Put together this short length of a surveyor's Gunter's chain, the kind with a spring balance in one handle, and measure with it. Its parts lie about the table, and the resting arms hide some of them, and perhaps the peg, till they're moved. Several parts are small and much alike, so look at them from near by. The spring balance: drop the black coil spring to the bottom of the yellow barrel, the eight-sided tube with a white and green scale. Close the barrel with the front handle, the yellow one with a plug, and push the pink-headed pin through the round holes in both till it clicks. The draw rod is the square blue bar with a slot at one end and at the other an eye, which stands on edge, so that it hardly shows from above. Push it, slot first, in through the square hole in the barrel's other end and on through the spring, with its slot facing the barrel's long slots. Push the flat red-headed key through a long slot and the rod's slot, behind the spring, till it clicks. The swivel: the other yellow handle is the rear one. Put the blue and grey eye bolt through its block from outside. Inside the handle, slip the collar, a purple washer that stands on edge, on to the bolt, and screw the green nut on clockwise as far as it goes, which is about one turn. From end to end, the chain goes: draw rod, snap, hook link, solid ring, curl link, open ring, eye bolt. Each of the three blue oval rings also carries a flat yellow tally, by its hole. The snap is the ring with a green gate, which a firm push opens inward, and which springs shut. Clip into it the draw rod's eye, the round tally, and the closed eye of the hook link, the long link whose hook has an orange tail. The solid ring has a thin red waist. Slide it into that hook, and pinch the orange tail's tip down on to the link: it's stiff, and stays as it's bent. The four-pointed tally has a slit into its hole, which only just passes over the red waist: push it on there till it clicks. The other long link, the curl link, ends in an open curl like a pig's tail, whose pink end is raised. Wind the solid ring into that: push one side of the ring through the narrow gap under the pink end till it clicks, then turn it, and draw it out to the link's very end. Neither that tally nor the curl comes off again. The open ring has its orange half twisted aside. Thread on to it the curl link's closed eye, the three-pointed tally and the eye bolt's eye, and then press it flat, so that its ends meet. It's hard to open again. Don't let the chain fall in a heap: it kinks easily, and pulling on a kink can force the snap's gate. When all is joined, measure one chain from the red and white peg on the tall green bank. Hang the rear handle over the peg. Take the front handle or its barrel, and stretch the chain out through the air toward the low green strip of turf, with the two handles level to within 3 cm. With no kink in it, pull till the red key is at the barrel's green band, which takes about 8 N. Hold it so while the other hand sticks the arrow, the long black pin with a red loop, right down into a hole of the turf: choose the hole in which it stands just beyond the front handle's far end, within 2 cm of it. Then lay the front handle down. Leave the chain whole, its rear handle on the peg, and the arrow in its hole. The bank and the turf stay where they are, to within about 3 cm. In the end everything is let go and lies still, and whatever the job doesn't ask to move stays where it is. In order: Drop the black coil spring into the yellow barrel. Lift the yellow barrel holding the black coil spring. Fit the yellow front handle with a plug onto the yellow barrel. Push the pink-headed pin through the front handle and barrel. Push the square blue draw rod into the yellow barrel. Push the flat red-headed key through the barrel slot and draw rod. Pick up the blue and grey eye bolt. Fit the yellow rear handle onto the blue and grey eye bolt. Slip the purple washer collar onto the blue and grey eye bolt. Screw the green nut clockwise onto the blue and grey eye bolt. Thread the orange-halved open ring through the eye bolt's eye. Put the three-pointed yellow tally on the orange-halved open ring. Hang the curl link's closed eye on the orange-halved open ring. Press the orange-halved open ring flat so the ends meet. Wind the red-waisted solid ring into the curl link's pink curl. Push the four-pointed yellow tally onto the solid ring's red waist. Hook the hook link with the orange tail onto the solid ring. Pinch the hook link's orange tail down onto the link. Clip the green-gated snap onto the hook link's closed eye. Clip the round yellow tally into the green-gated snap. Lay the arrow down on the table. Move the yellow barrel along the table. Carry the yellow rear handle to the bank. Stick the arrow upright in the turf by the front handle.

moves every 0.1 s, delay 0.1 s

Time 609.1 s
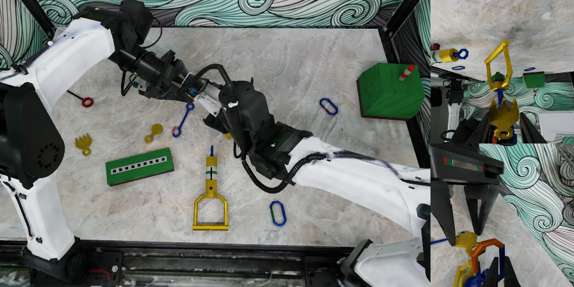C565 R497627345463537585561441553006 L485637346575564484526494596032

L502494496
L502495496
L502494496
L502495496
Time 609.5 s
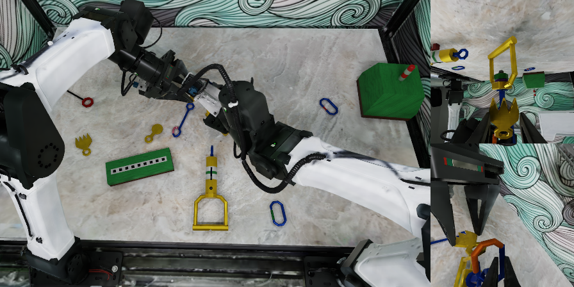C565 R497627345463537585561441553006 L485637346575564484526494596032

L502494496
L502494496
L502494496
L502494496
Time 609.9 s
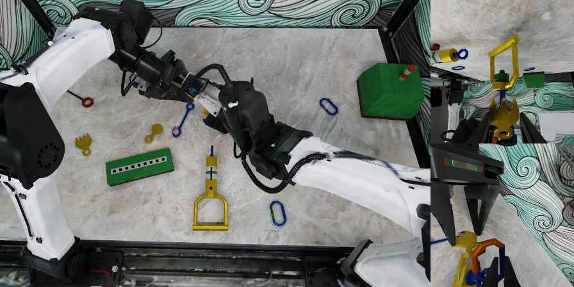C565 R497627345463537585561441553006 L485637346575564484526494596032

L502494496
L502494496
L501496498
hold
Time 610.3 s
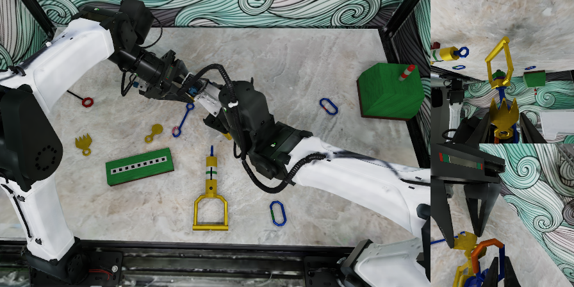C565 R497627345463537585561441553006 L485636345575564484527492596032

hold
hold
hold
hold
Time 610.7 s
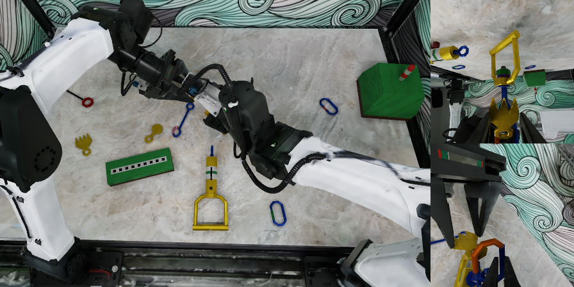C565 R497627345463537585561441553006 L486636345575564484527492596032

hold
hold
hold
hold
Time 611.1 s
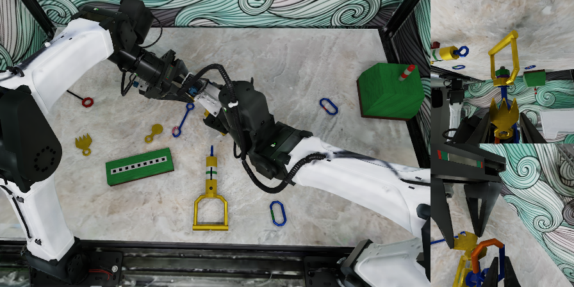C565 R497627345463537585561441553006 L486636345575564484527492596032

hold
hold
hold
hold
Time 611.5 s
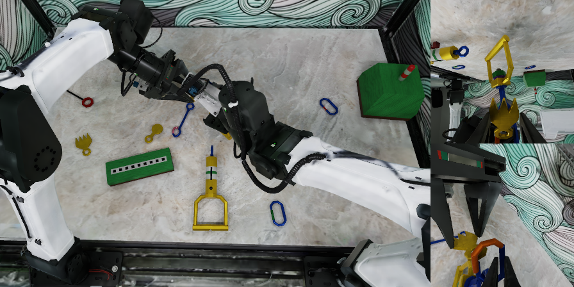C565 R497627345463537585561441553006 L486636345575564484527492596032

hold
hold
hold
hold
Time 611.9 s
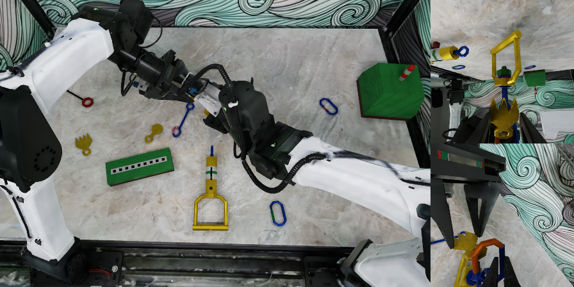C565 R497627345463537585561441553006 L486636345575564484527492596032

hold
hold
hold
hold
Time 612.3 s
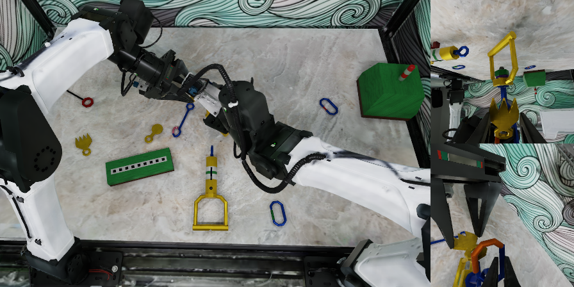C565 R497627345463537585561441553006 L486636345575564484527492596032

hold
hold
hold
hold
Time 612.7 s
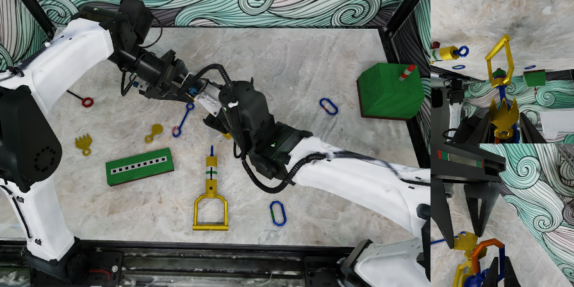C565 R497627345463537585561441553006 L486636345575564484527492596032

hold
hold
hold
hold
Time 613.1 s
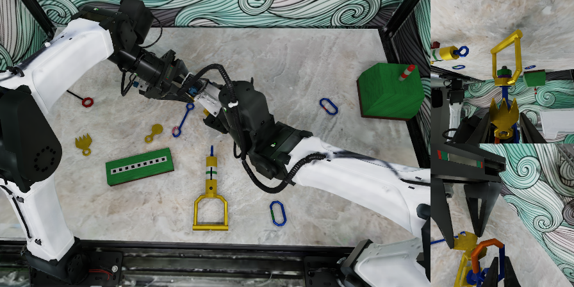C565 R497627345463537585561441553006 L486636345575564484527492596032

hold
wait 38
L501503501499499501490
L501506501499498502490
L502506501499498502490
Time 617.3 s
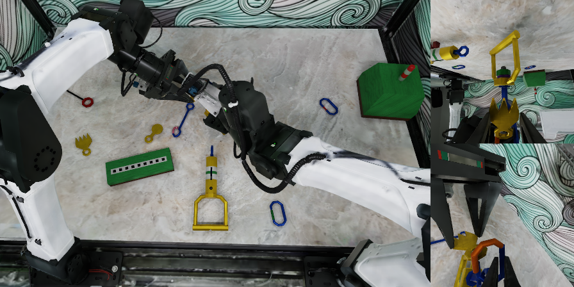C565 R497627345463537585561441553006 L486636345575564484526493596032

L502506501
L503504501
L504504500
L503504500
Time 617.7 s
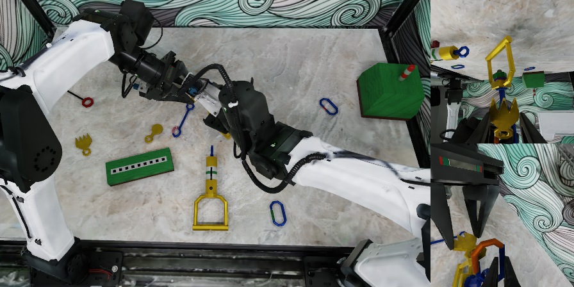C565 R497627345463537585561441553006 L486637345575564484525494597032

L502503500
L501503500
L501503500
L501503500
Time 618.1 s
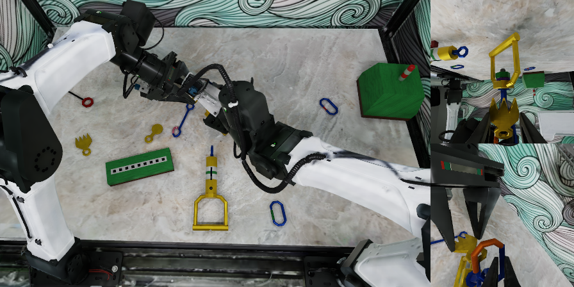C565 R497627345463537585561441553006 L486637345575564484525495597032

L501503500
L501503500
L501502500
L500502500
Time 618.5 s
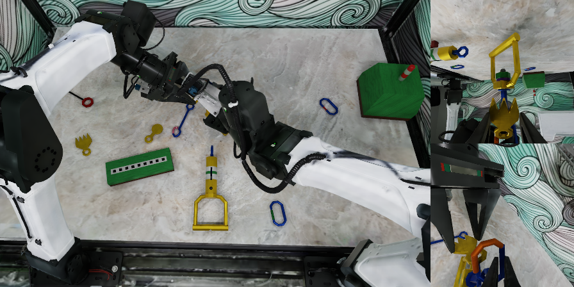C565 R497627345463537585561441553006 L487638344575564484525495597032

L499502501
L499502501
L499501501
hold
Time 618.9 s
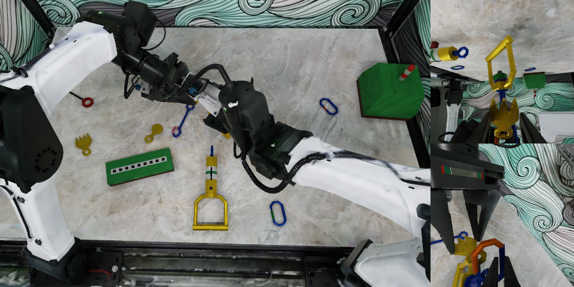C565 R497627345463537585561441553006 L487638344575565484525494597032

hold
L499501501
hold
hold
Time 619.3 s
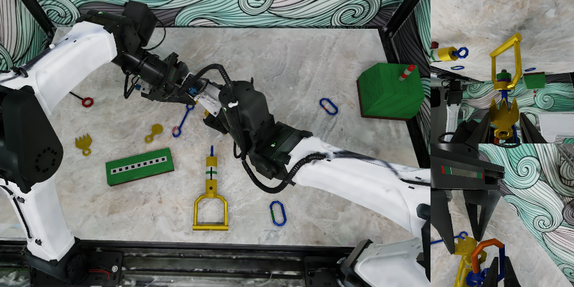C565 R497627345463537585561441553006 L487638344574565484525494597032

hold
hold
hold
hold
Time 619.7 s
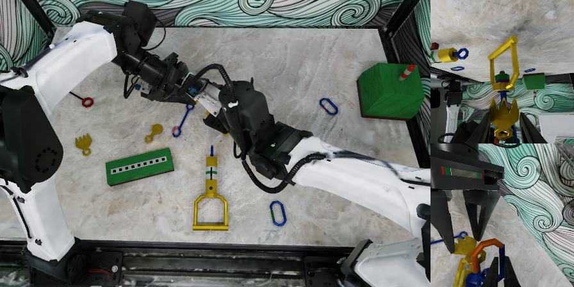C565 R497627345463537585561441553006 L487638344574565485525494597032

hold
hold
hold
hold
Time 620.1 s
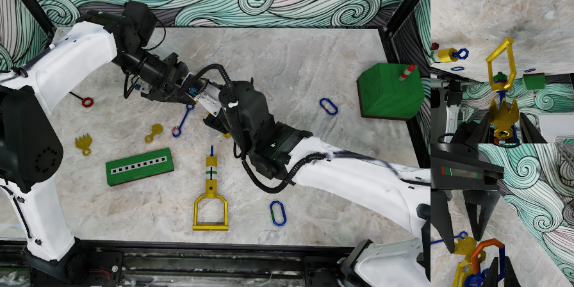C565 R497627345463537585561441553006 L487638344574565485525494597032

hold
hold
hold
hold
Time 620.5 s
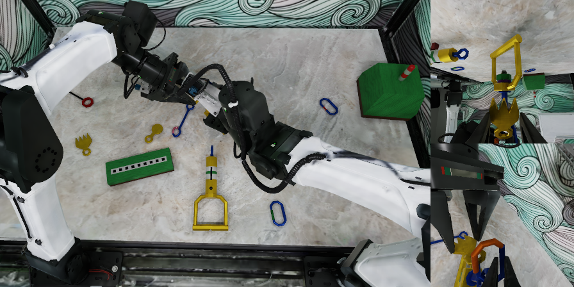C565 R497627345463537585561441553006 L487638344574565485525494597032

hold
hold
hold
hold
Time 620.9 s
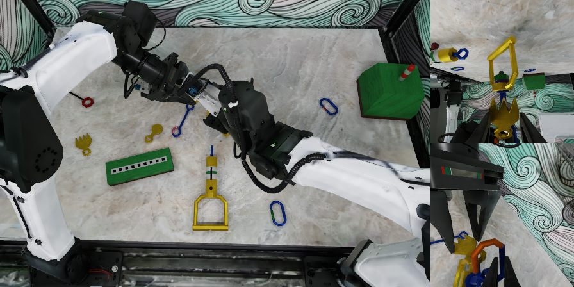C565 R497627345463537585561441553006 L487638345574565485525494597032

hold
hold
hold
hold
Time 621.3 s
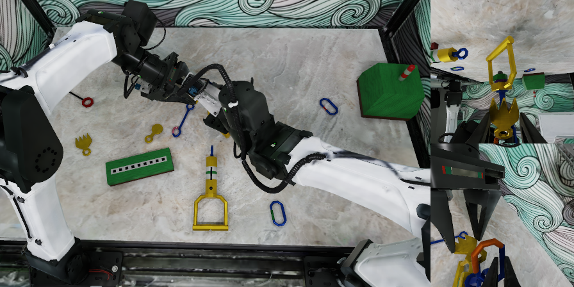C565 R497627345463537585561441553006 L487638345574565485525494597032

hold
hold
hold
hold
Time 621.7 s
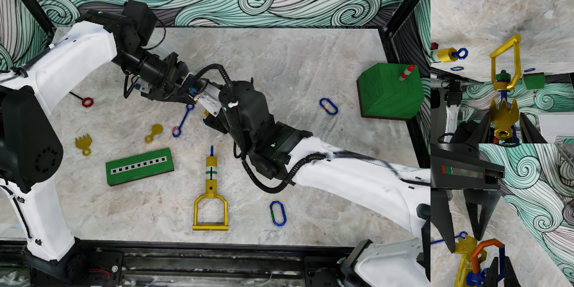C565 R497627345463537585561441553006 L487638345574565485525494597032

hold
hold
hold
hold
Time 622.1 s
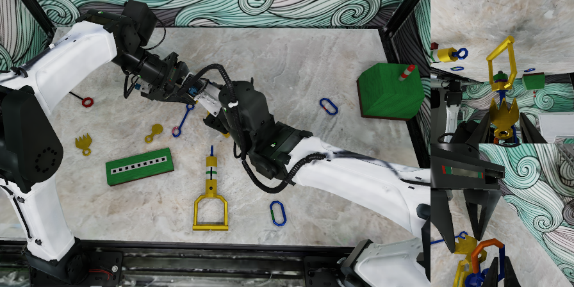C565 R497627345463537585561441553006 L487638345574565485525494597032

hold
hold
hold
hold
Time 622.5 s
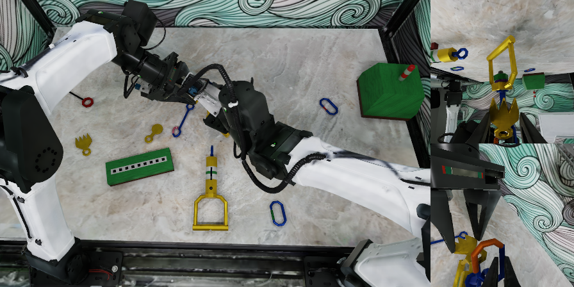C565 R497627345463537585561441553006 L487638345574565485525494597032

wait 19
L500499499501501500490
L500497499502501499490
L501496498
L501495498
L501495497
L501495496
L501495496
L501495496
L501495496
L501495496
L500495496
L500495496
L500495496
L500495496
L500495497
L500495497
L500495496
L500495496
L500495496
L500495497
L500495496
L500495497
L499496497
L499496497
L500496497
L500495498
L500495498
L499495498
L500495498
L500495498
L500495498
L500495498
L500496498
L500496498
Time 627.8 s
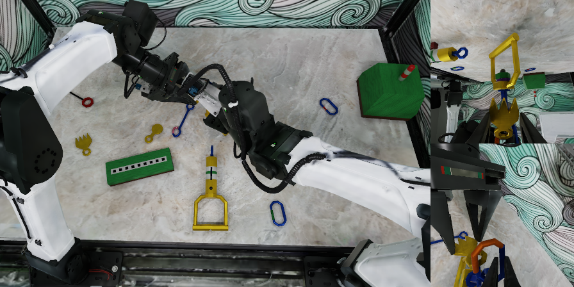C565 R497627345463537585561441553006 L487637344574565485526493596032

L499498498
L500499499
hold
hold
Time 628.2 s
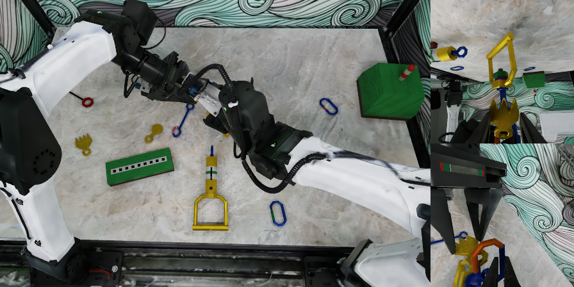C565 R497627345463537585561441553006 L487637344574565485525492596032

hold
hold
hold
hold
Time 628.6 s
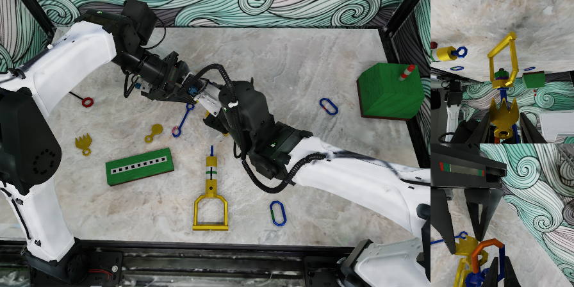C565 R497627345463537585561441553006 L487637344574565485526492596032

hold
hold
hold
hold
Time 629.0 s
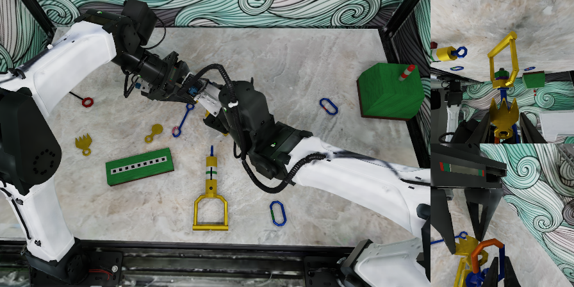C565 R497627345463537585561441553006 L487637344574565486526492596032

hold
hold
hold
hold
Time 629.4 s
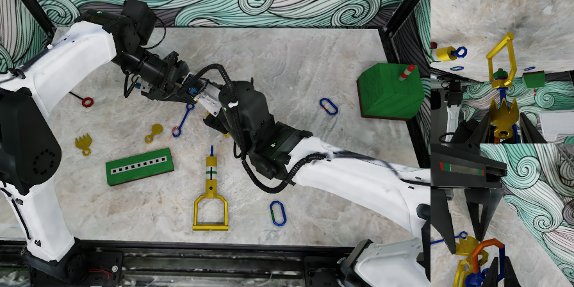C565 R497627345463537585561441553006 L487637344574565486526492596032

hold
hold
hold
hold
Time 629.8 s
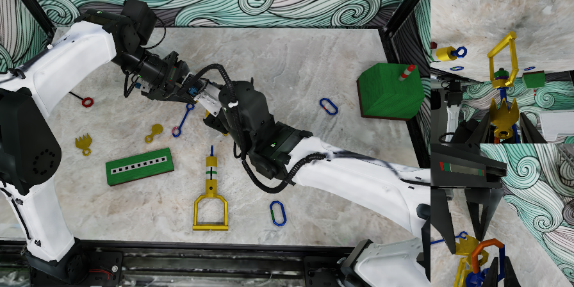C565 R497627345463537585561441553006 L487637344574565486526492596032

hold
hold
hold
hold
hold
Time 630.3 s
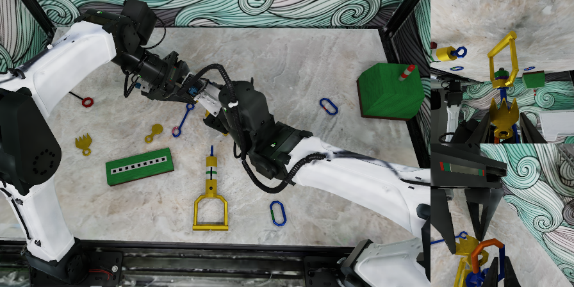C565 R497627345463537585561441553006 L487637344574565486526492596032

hold
hold
hold
hold
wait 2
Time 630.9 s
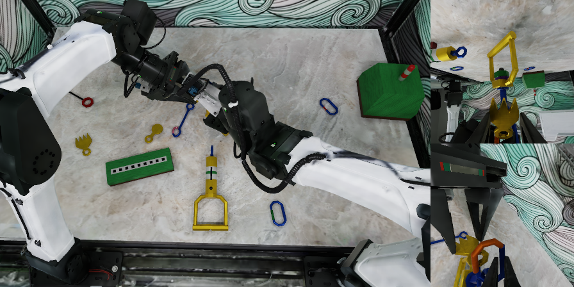C565 R497627345462537585561441553006 L487637344574565486526492596032

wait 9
L497498500
L495497500
L495497500
L497496499
L500495497
L500496498
L499496498
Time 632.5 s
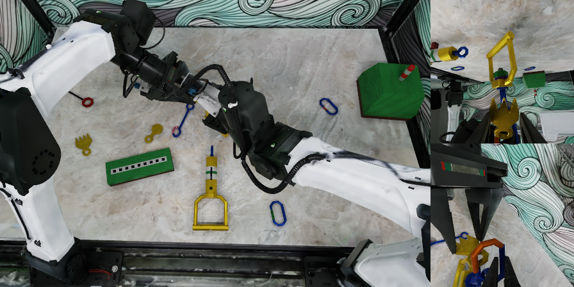C565 R497627345462537585561441553006 L486636344574565486526492596032

L500496498
L500497498
L500497498
L500497498
L500497498
L500497498
L500497498
R502501501 L500497498
R502501501 L501497498
R502501501 L501497499
R502501501 L501497499
R502501501 L501498499
R502501501 L501498498
R502501500 L501498499
R502501500 L501498499
R502501500 L501498499
R502501500 L501498499
R501501500 L501498499
R501501500 L501498499
R502501501 L502499499
R501502501 L502501499
R501501501 L503502499
R501501500 L504503499
R501501501 L505504499
L506505500500501500490
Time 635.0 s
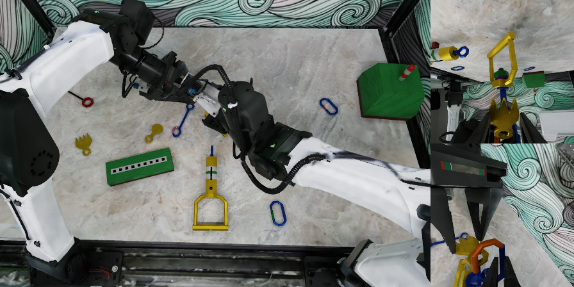C565 R497627344462537585561441553006 L486636344574566486525492596032

L507505500
L508506500
L509507500
L510508500
L509508499
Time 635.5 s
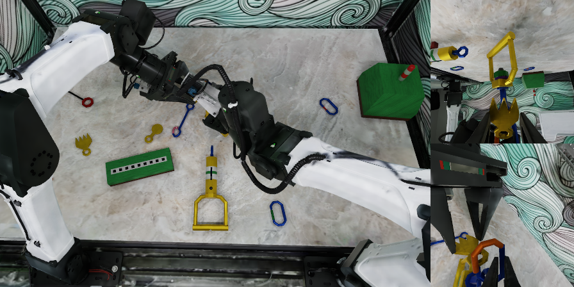C565 R497627345463537585561441553006 L487636344574565486525492597032

L508508498
L508508498
L508507498
L507507498
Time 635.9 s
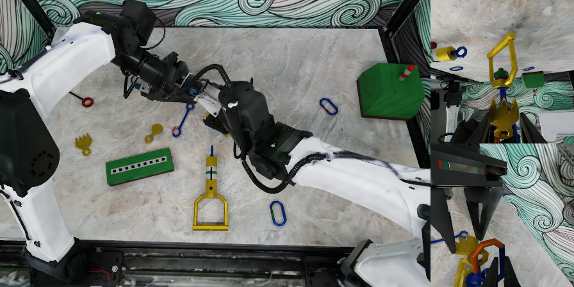C565 R497627345463538585561441553006 L487637344574565487525492597032

L507507498
L507507498
L507507498
R498499500 L507507499
R498498500 L507506499
R498498500 L506505498
R497498499 L505505498
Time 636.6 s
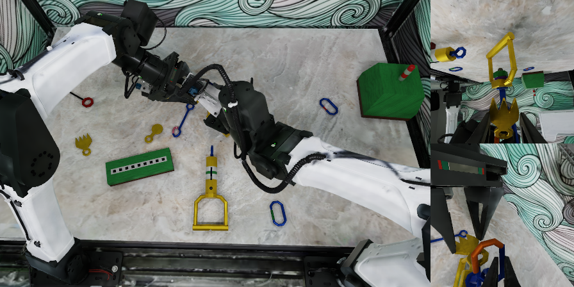C565 R498627345464538585561441553006 L487637344574565487525491596032

R497498499 L505505498
R497498499 L505505498
R497498499 L505505498
R497498499 L505505498
R497498499 L505505498
R497498499 L505505498
R497498499 L504505498
R497498499 L503505497
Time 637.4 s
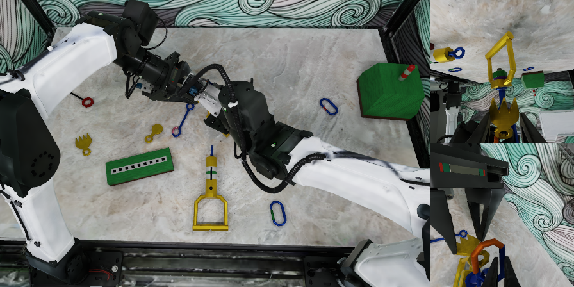C565 R498628345463538585561441553006 L488637344574566487525490596032

R498498500 L503505497
R499498500 L503505497
R499498500 L502505497
R499498500 L502505497
R499498500 L502505497
R499498500 L502505497
R499498500 L502505497
R499498500 L502505497
R499498500 L502505497
R499498500 L499502498
R499498501 L496499498496499500490
R500498501 L495498498497499500490
R500498501 L495499497497499500490
R499498501 L495499496497499500490
R499498500 L494500495497499500490
R499498500 L494501495497499500490
R500497501 L495501495497499500490
R500496502 L497500495
R500495502 L499499495
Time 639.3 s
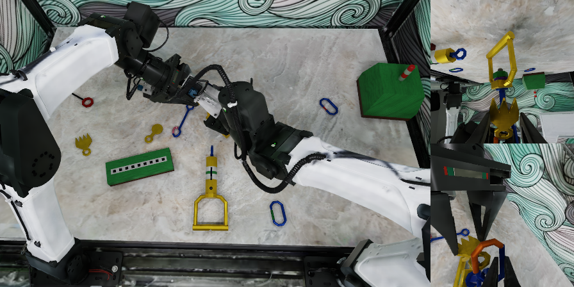C565 R497628344463540584560441554006 L488638344574566486525492596032

R499494502 L499498496
R500495502 L498497498
R500496502 L494495503
R500497502 L494495503
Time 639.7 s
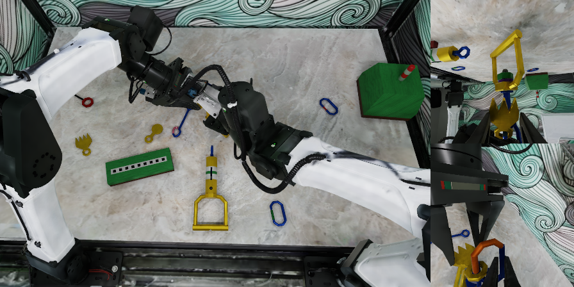C565 R497628344462539584560441554006 L489639342574565484526494596032

R501497502 L494495503
R501497502 L494495503
R501497502 L494495503
R501497502 L494495503
R501498501 L494495503
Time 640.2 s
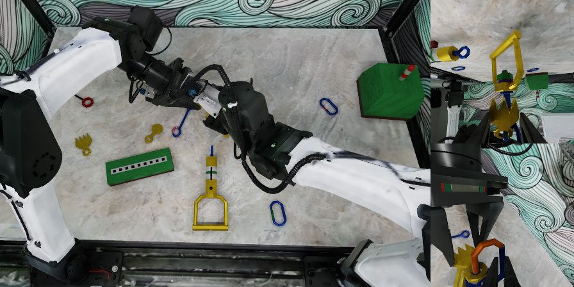C565 R497627344462538584560441554006 L489639342574565484526494596032

R501498501 L494496503
R501498501 L495496503
R501499501 L495496503
R502499501 L495496503
R502499501 L495496503
R502499501 L495496503
R502499501 L495496503
R502499501 L496497503
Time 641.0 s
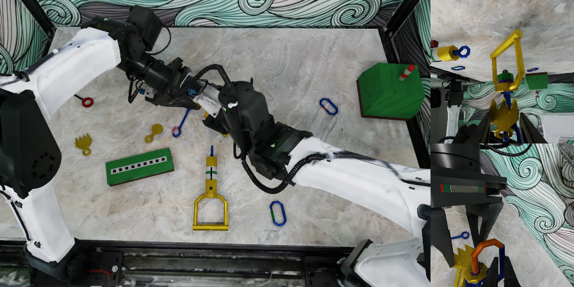C565 R496627344461537584561441554006 L489639342574565484525494597032

R502501501 L496498502
R503502501 L497500502
R503503501 L497500502
R503503501 L497500502
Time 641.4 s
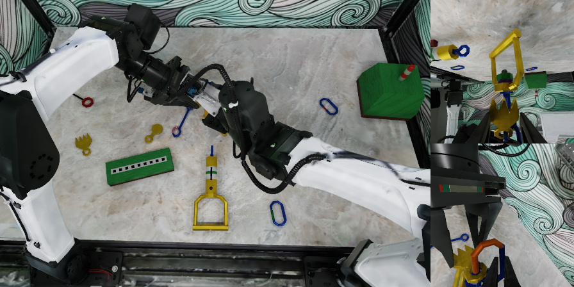C565 R496626344461536585561442553006 L489638342575565485525493597032

R503503500 L497501502
R503503501 L497501502
R503503501 L497500502
R503503501 L497500502
R503503501 L498501502
R503503501 L498501502
R503503501 L498500502
R503503501 L498500502
R503503500 L498500502
R503503500 L498501502
R503503500 L497501502
R503503500 L498501502
R503503500 L498501502
R503503500 L498500502
R503503500 L498501502
R503503500 L498501502
R503503500 L500500501501500501514
R502503500 L503499500501500501510
R502502500 L503499500501500501509
R498500499 L502502504503500502500
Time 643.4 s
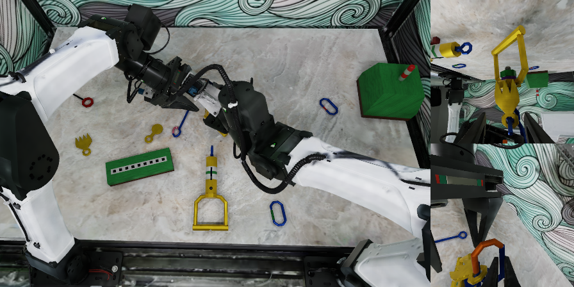C565 R498627345465538586562440551006 L490636339575564483527495596042

R495499498500497502496 L490500511503498502500
R493497498500496502496 L479497515502497501500
R494497498500496502496 L467490518503498502500
R494497497500496503496 L458485522506499502500
